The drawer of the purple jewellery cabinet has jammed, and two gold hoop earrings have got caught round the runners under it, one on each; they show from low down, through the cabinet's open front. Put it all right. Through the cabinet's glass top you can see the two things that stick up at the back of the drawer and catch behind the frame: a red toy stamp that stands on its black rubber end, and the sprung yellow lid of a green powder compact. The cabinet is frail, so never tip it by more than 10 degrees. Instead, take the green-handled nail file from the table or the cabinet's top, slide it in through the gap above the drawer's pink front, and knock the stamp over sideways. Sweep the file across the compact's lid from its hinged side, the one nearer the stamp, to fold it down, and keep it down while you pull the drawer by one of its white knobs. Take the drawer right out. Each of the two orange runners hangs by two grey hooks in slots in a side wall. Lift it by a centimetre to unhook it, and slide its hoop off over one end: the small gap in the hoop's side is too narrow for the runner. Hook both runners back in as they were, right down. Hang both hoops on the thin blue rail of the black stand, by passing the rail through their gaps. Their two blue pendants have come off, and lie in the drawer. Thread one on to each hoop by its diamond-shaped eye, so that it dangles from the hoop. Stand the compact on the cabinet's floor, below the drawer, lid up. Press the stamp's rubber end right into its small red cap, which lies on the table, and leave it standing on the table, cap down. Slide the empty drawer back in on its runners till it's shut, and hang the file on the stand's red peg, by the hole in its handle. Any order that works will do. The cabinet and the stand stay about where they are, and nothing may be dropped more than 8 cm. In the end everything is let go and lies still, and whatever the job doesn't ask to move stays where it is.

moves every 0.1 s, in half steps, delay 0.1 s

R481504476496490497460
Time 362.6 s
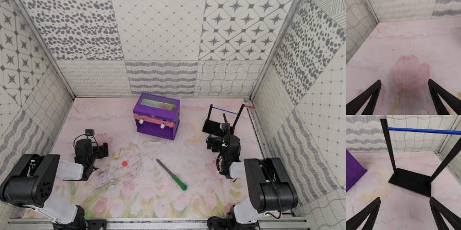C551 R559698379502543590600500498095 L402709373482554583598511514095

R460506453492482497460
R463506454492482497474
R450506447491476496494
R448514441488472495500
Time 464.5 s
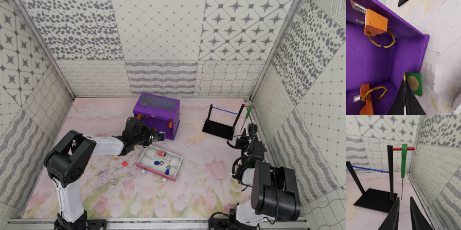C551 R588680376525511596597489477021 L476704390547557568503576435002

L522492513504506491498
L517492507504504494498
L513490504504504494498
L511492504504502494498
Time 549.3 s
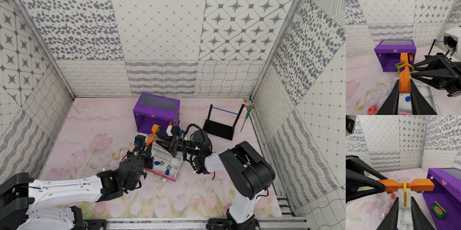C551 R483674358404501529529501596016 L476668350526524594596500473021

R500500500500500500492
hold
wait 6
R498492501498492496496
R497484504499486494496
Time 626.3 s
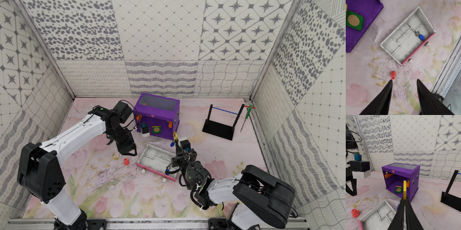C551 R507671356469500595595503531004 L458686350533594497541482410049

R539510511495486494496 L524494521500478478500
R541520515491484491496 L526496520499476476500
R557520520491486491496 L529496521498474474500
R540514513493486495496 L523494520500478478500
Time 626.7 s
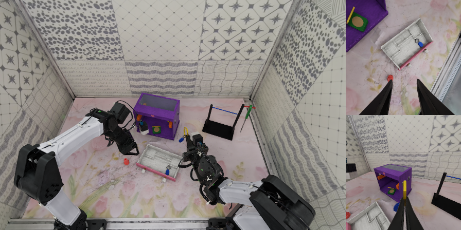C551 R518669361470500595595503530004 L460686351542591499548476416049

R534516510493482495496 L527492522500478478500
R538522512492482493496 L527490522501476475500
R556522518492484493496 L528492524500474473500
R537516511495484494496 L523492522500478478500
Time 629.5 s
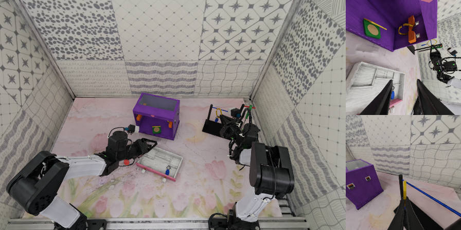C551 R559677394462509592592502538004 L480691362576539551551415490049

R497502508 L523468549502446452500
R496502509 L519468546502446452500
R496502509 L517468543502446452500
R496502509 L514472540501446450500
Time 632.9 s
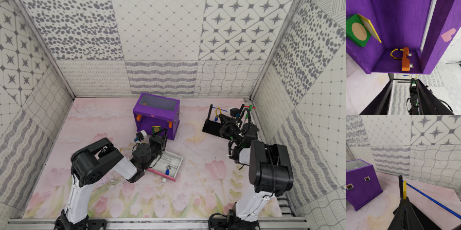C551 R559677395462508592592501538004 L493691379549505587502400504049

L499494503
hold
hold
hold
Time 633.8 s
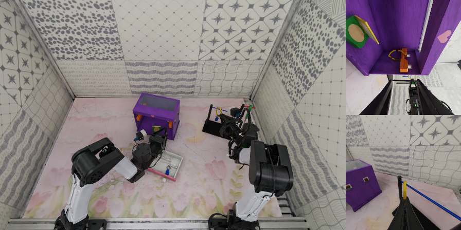C551 R559676395463507593593501537004 L493690379548503588501400503049

R518504504499512498496
R518504504500512500496
R523504506498516501496
R523504506498516501496
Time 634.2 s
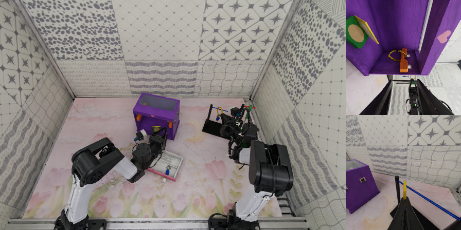C551 R560676396466507594594500534004 L493690380548503588501400503049

R530504507497518499496
R536506509497522499496
R535506507497520499496
R532506506497520499496
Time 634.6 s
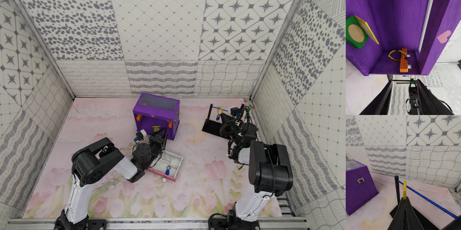C551 R561676396468507594595500532004 L493690380548503588501400503049

R530506505498516501496
R530506505498516501496
R529504503498514501496
R529506503498514501496
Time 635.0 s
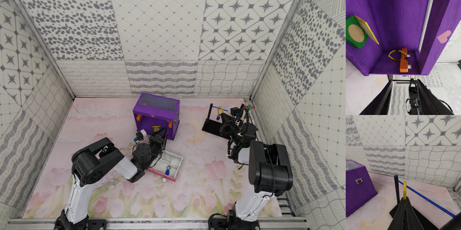C551 R561676397470508595595500531004 L493690380548503588501400503049

R527506504498514501496
R527506504498514501496
R527506504498514501496
R527506504498514501496
R527506504498514501496
R524504503498512501496
R521504501498510501496
R513500500
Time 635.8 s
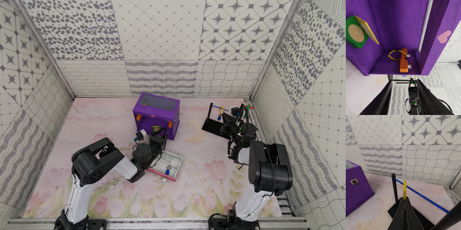C551 R564677397475508597597499525004 L493690380548503588501400503049

R496498497
R487498496500492500496
R484498495500490500496
R482498496501490502496
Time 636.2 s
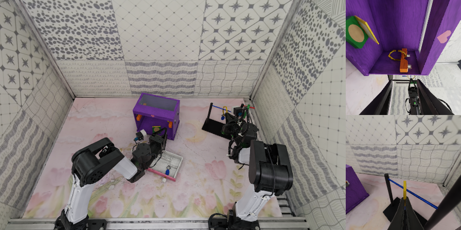C551 R567677398480509598598499520004 L493690380548503588501400503049

R482498496501488502496
R482498496501488502496
R481498494500488500496
R481498494500488500496
R481498494501488502496
R479500502501502502496
R475502508500516504496
R471504513500530504496
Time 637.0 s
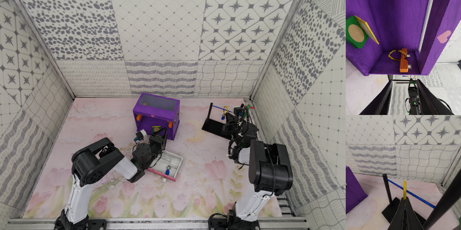C551 R567677398484508598599499516004 L493690380548503588501400503049

R469508514501536506496
R477510512501538506496
R486508512502538504496
R491500509502530504496
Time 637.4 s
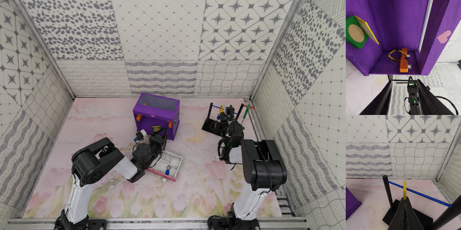C551 R562680401502510600600499499004 L493690380548503588501400503049

R490494507505524504496
R488494506505518504496
R483500506505514504496
R482506505504508503496
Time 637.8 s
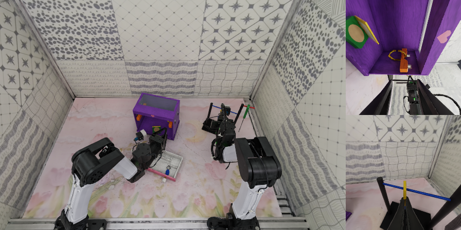C551 R562681402518509598598499483004 L493690380548503588501400503049

R483508502504506503496
R483504502
R481496503505496504496
R479490504505492504496
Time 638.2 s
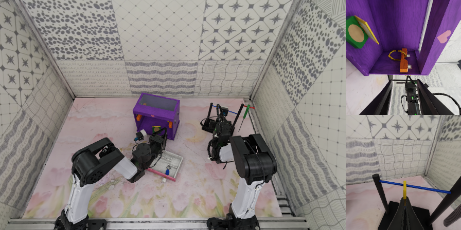C551 R563683402525509596597498475004 L493690380548503588501400503049

R478490505505490504496
R476492506505488504496
R476492506504488503496
R476492506504488503496
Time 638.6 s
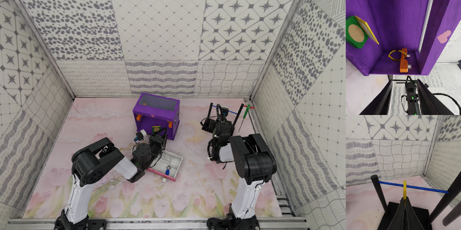C551 R563683402526509596596498474004 L493690380548503588501400503049

R476494506502488504496
R475494504502488504496
R475494504502486504496
R475496504502486504496
R475496504502486504496
R473496505502486504496
R473496505502486504496
R470494506502486504496
R466494508502486504496
R462494510502486504496
R460496509502486504496
R465500506499488503496
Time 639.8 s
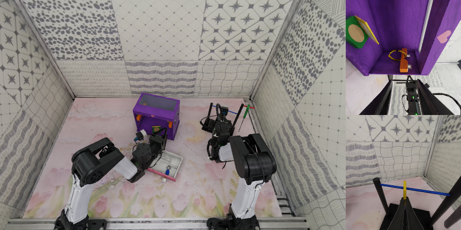C551 R562681402526507596597499474004 L493690380548503588501400503049

R469502505499488503496
R473502505499488503496
R475504504499488503496
R473504505499488503496
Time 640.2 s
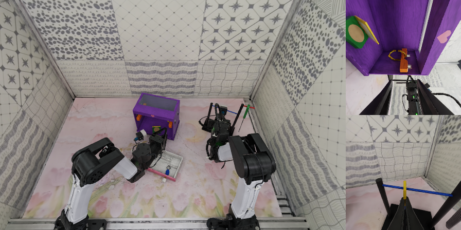C551 R561681403526507596596499474004 L493690380548503588501400503049

R473504505499488503496
R473502505499486503496
R473500505499486503496
R473500505499486503496
R473500505499486503496
R473500505499486503496
R473500505499486503496
R475500504499488503496
R479500502499490503496
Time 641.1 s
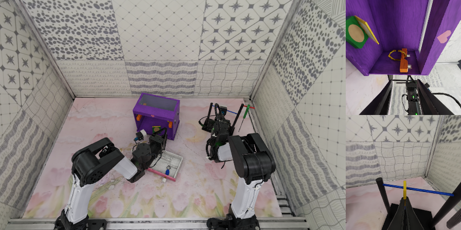C551 R561682403525508596597499475004 L493690380548503588501400503049

R485500501501492502496
R492500502
R494498501
R494498501
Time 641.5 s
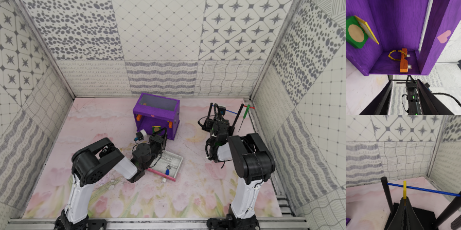C551 R559682403523508597597500477004 L493690380548503588501400503049

R496498500
R496498500
R496498500
R496498500
R496498500
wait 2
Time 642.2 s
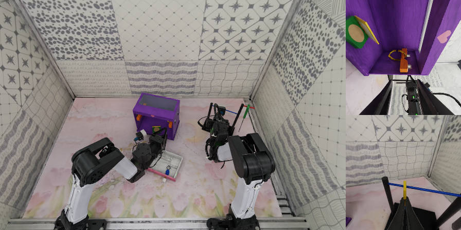C551 R558682403522508597598500478004 L493690380548503588501400503049

hold
hold
hold
hold
R502500499500500500522 L507502514
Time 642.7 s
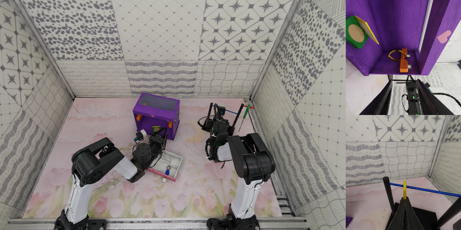C551 R558682403521508597598500479004 L493690380548503588501400503049

R502500499500500500522 L513502529504500498500
R502500499500500500517 L519502542506502499500
L516506548
R502504499 L515504542
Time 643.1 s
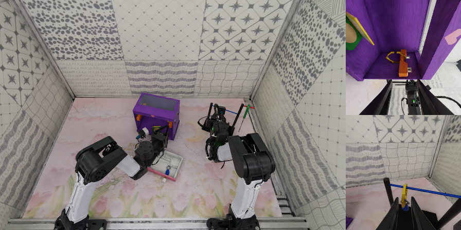C551 R558681403521507598598501479025 L495690384547500588499400501049

R502504499 L515502535504502503500
R497504477 L515506526
R493502454 L514510522
R490502436 L508510516
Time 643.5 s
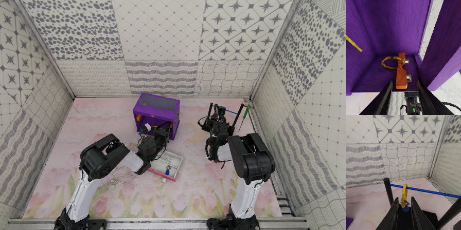C551 R558682402520507598598501479025 L497689390547498588498400498049

R491490437 L505508509
R496482448 L502508504
R502486463502506499500 L499510503
R504492469500506500500 L501508502
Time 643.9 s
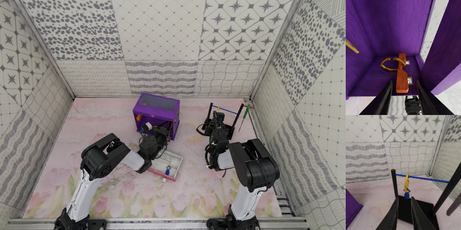C551 R555682394518508598598501482025 L498690391547498588498400499049

R505496470500506500500 L499508503
R507498470497506499500 L499508503
R505498470497506499500 L499508503
R506496472499506498500 L499508503
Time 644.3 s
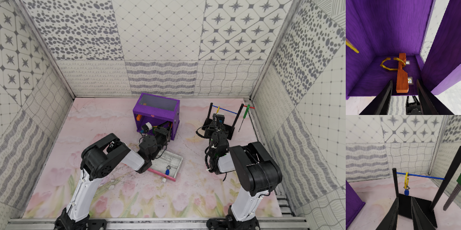C551 R554681390518507598598501482025 L498690391547498588499400499049

R506500472497506499500 L499508503
R506504472497506499500 L499506503
R507502478497506499500 L501504502
R506500486
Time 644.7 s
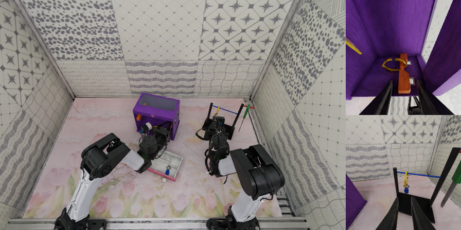C551 R553680388518507598598501481025 L498691391547499588500400499049

R508500489
R508502489
R508502489
R508502489
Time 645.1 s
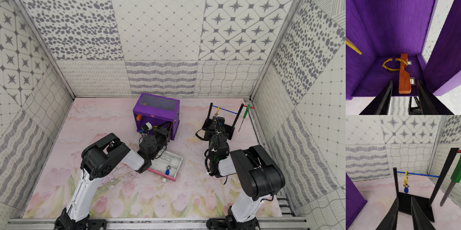C551 R553680387519507598598501481025 L498691391548499588500400499049

R508502489
R508502489
R505502493
R505506493
R504506494
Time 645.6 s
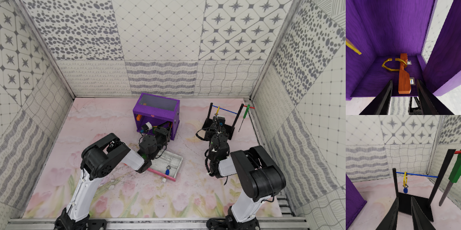C551 R554680387520507598598501480025 L498691391548499588500400499049

R504506494
R504506494
R504506494
R504506495
R504506495
R504508495
R503508496
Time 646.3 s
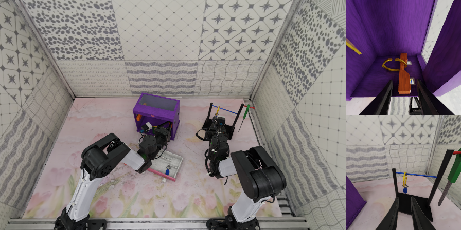C551 R554679386520507598598501479025 L498691391548499588500400499049

R503508496
R503506496
R503506496
R502506499 L500500500500500500460
R502506499 L500500500500500500460
R502506499 L500500500500500500468
R502506499 L500500500500500500479
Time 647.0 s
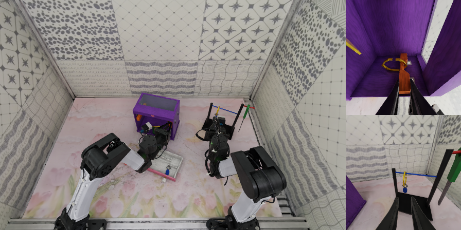C551 R554679386520507598598501479025 L498691391548499588500400499021

R502506499 L500500500500500500479
R502506499 L500500500500500500479
R502506499
R502504499
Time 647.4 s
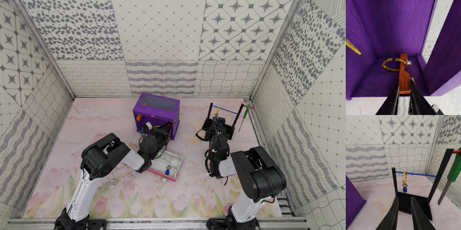C551 R554680386521507598598501479025 L498691391548499588500400499021

R502504499
R502504499
R502504499
R502504499
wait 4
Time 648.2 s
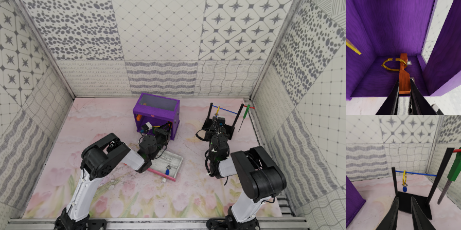C551 R554680386521508598598500479025 L498691391548499588500400499021

hold
L500494500501500497490
L499488498504500495490
L499484498506500495490
L499478498507500492490
L499478498507500492490
L499478498507500492490
L499478498507500492490
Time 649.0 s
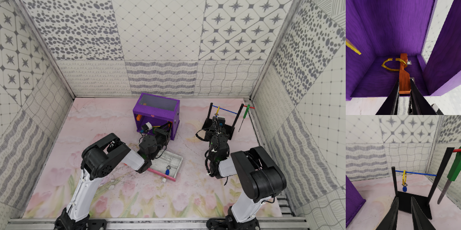C551 R554680386521508598598500479025 L498691391548499588500400499021

L499478498505500493490
L499478498506500495490
L499478498506500495490
L499478498506500495490
L499478498506500495490
L499478498506500495490
L499480498506500495490
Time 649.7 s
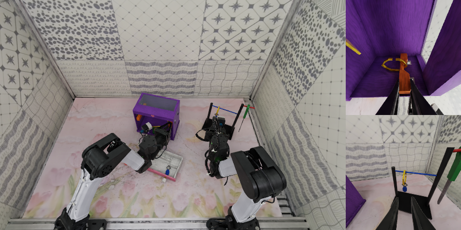C551 R554680386521508598598500479025 L498690391548498588500400498021

L499482498504500495490
L499486498
L500490500
L500490500
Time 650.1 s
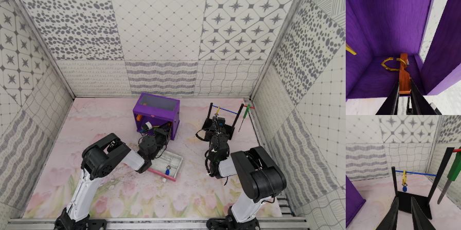C551 R554680386521508598598500479025 L498689391548496588498400496021

L500490500
L500490500
L500490500
L500490500
L500490500
L500492500
L500492500
L500492500
L500492500
L500492500
L494494501501496497490
L486496503501492497490
L482498505501488497490
L478500505501486497490
L479500504499486498490
L475502504499484498490
L472504503499482498490
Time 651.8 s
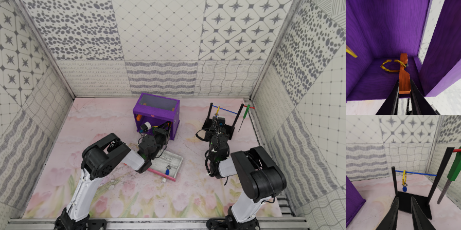C551 R554680386521508598598500479025 L497689392545495589498400496021

L477506503499486498490
L482510500497490499490
L487512497496494502490
L489514496496494502490
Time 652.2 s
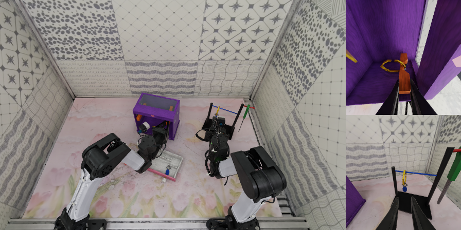C551 R554680386521508598598500479025 L495687393540493591496400495021

L491514496496496502490
L491514496
L493516495
L493516495496496502490
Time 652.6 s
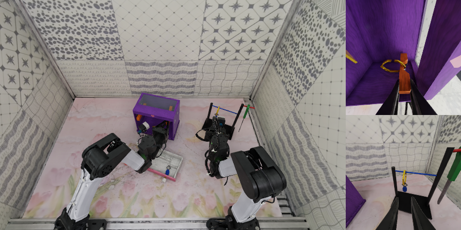C551 R554680386521508598598500479025 L494687393539493592496400494021

L494516496495496503490
L492518497495496503490
L494518496495496503490
L494518496495498503490
L494518496495498503490
L494518496495498503490
L495518496495498503490
L494518496495498503490
L494516496
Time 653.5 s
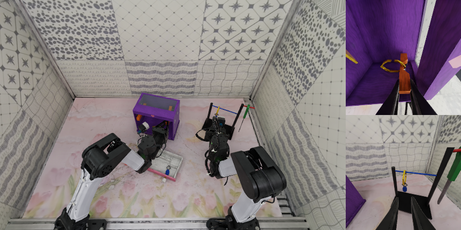C551 R554680386521508598598500479025 L494687393539493592496400494021

L495514496
L496514497
L496512497
L496512497
L496512497
L496512497
L496512497
L496510497
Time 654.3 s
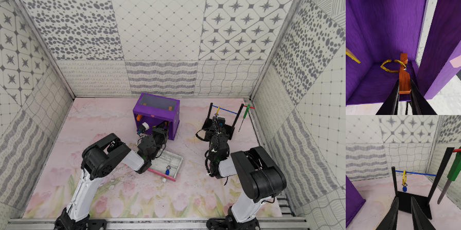C551 R554680386521508598598500479025 L494688393539494592496400495021

L497508499
L500506500
L500504500
L500504500
L498504501
L500504500
L500504500
L500504500
L498504501
L500504500
L500504500
